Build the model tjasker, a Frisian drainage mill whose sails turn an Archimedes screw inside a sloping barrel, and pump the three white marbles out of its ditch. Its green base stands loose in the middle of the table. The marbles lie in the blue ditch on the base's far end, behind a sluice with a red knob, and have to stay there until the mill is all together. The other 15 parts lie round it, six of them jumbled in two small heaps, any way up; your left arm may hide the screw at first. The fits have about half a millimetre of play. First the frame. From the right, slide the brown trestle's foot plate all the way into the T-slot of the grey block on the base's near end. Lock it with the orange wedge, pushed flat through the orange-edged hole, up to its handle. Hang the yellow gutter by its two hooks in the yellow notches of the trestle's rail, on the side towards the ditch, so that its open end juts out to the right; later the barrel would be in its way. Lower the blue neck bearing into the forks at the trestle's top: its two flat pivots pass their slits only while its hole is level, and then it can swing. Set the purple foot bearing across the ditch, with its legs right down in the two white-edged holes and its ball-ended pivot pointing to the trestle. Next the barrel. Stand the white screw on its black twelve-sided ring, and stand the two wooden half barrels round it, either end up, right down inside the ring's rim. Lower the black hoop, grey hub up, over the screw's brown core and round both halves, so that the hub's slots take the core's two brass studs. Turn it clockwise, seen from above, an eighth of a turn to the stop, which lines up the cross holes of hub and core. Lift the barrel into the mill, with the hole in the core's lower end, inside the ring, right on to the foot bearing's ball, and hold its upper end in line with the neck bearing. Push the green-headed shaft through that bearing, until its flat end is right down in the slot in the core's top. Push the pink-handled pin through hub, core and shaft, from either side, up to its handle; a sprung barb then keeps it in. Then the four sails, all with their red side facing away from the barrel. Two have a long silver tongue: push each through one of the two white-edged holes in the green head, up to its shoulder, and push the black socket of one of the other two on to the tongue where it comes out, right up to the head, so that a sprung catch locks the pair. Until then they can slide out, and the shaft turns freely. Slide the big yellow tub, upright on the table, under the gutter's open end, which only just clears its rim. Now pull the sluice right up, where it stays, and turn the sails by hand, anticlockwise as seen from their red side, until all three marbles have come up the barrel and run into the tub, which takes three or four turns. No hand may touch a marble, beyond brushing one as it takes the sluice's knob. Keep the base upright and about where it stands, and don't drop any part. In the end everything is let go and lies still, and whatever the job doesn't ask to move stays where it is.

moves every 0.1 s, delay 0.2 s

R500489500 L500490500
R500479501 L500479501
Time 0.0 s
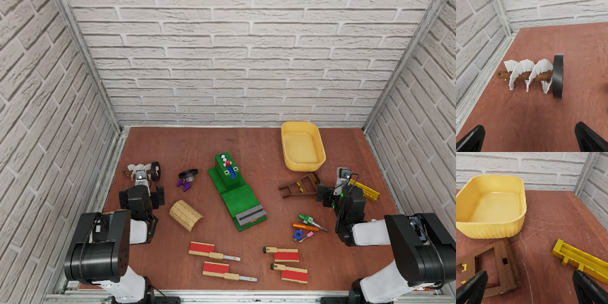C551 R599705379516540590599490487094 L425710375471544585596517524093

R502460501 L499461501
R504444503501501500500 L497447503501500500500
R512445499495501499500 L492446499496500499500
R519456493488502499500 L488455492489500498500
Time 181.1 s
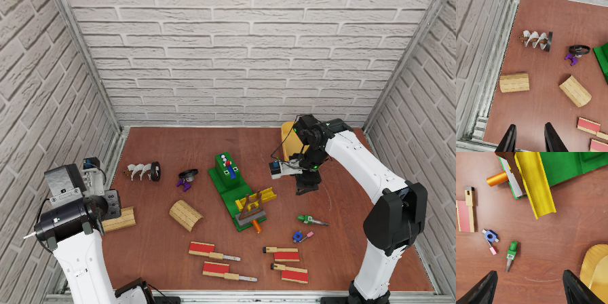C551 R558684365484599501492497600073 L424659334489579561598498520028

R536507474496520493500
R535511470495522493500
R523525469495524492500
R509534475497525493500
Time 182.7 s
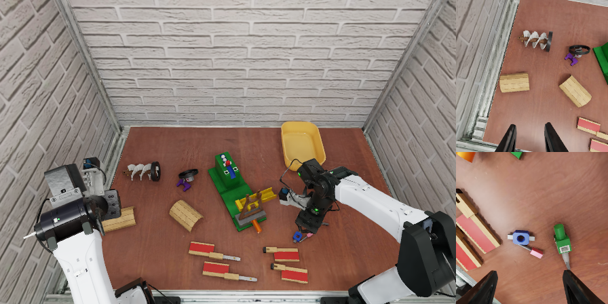C551 R566705343496600501551501586073 L424659334489579561598498520028

R500514495501504496500
R500514494501504496500
R500514493501504496500
R502512495500503496500
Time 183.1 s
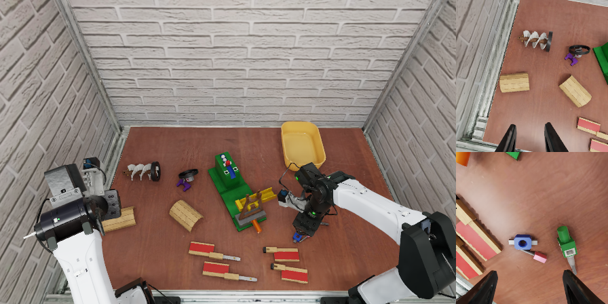C551 R565708342496600503555500583073 L424659334489579561598498520028

R503509497500502496500
R504508498500501496500
R504508497500500496500
R504508497500500496500
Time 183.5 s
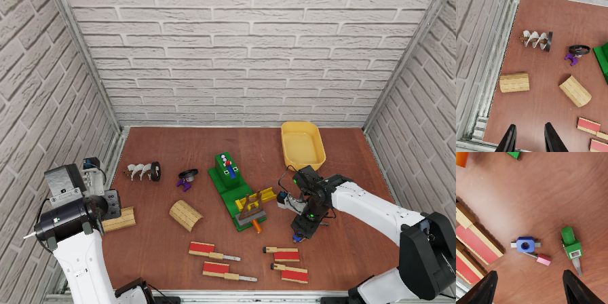C551 R564709341496600503557500582073 L424659334489579561598498520028

R504508497500500496500
R504507497500500497500
R502505498
R501503499
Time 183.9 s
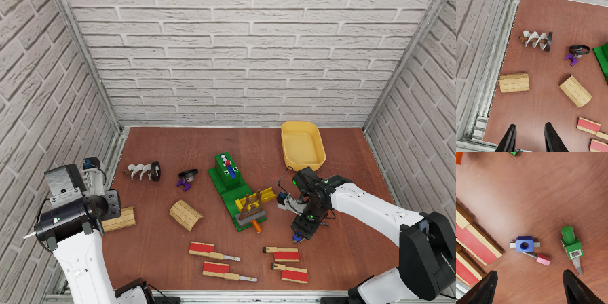C551 R565710341497600504558499582073 L424659334489579561598498520028

hold
hold
hold
hold
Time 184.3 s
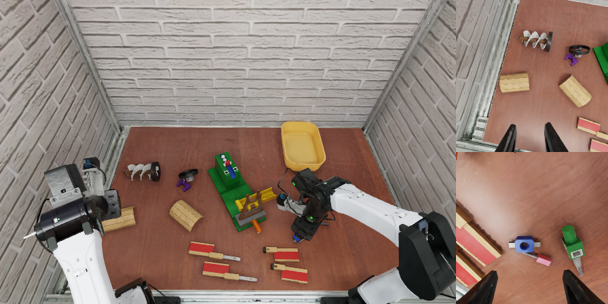C551 R565711341498600504558498582073 L424659334489579561598498520028

R498510497498499499500
R496520496497499498500
R497519497497499498500
R496520498497499498500
R496517501
R495518500499499499500
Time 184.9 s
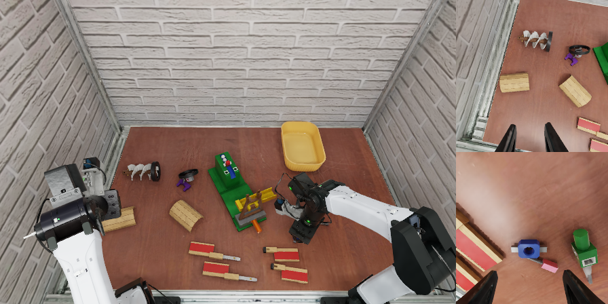C551 R564716339500600501556499583073 L424659334489579561598498520028

R497514500
R498511501
R499510502
R500510501
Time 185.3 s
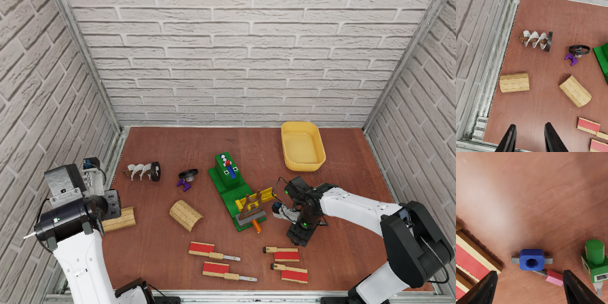C551 R563720339501600500556500583073 L424659334489579561598498520028

R500511501
R500511501
R500510501
R500509500
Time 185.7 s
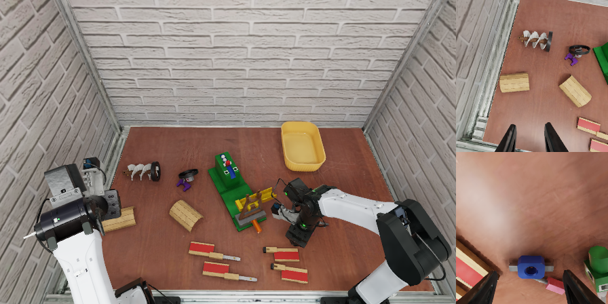C551 R563723339501600500556499583073 L424659334489579561598498520028

R500507500
R500506500
R500504500
R500503500
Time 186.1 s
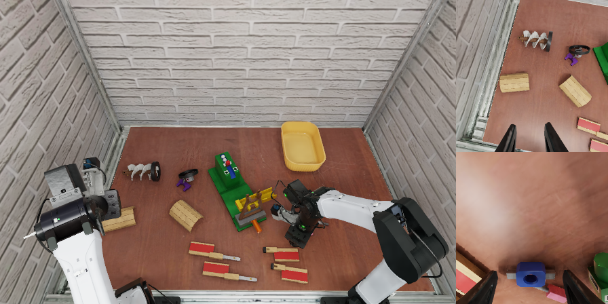C551 R563725339501600500556499583073 L424659334489579561598498520028

R501503499
R501503499
R501502499
hold
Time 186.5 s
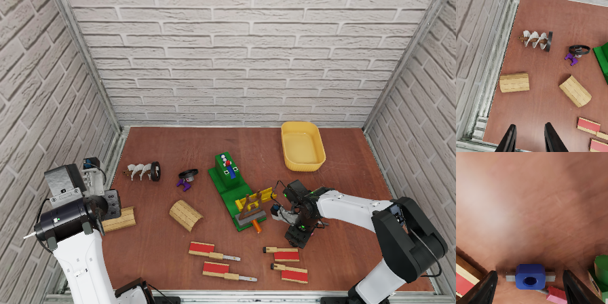C551 R563725339501600500556499583073 L424659334489579561598498520028

hold
hold
R500500500499500500495
R500500500500500500495
R500500501500500500495
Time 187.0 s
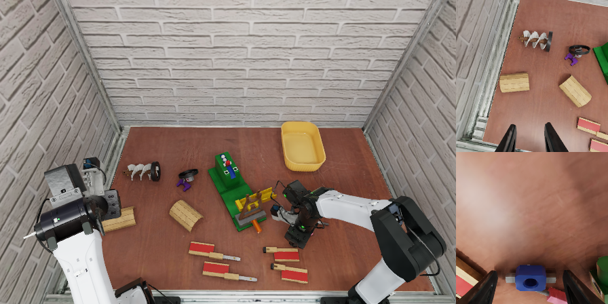C551 R563726339501600500556499583073 L424659334489579561598498520028

R499499502500500500492
R499499501500500500495
R499499501500500500492
R499498502501500500492
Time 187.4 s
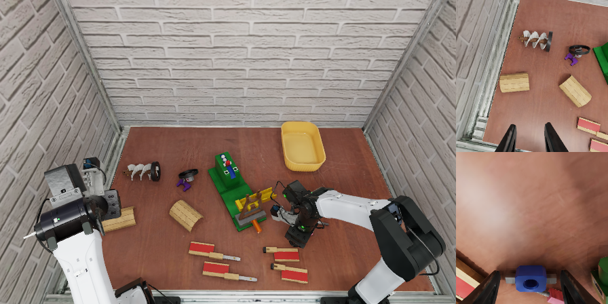C551 R563726339502600499556500583066 L424659334489579561598498520028

R499498502501500500492
R499498502501500500492
R499498502501500500492
R499498501500500500492
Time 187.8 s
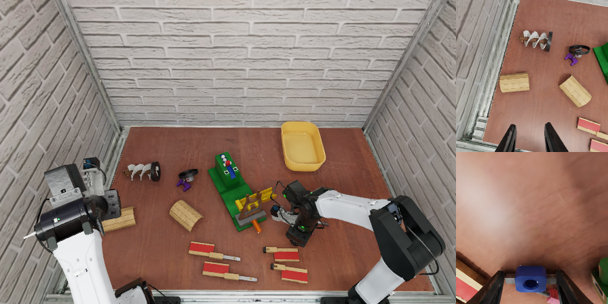C551 R563726339502600499556500583057 L424659334489579561598498520028

R499499501500500500492
R499499500500500500492
R500500499500500500492
R500500499500500500495
